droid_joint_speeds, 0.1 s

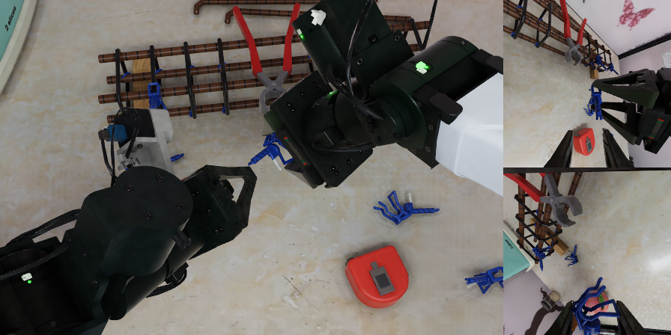R joints 36 95 81 -46 -11 85, 316 -36 170, 28 43 -86, -65 -57 -50, 44. L joints -55 71 44 -3 -16 -67, 259 19 192, 71 -51 -49, 2 -68 73, 31. Camera 4 -2 710, 47 0 -88, -1 -100 -1

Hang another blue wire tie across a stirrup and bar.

[0.00, 0.00, 0.00, 0.00, 0.00, 0.00, 0.70, 0.06, 0.32, 0.09, 0.25, 0.06, 0.02, 0.68]
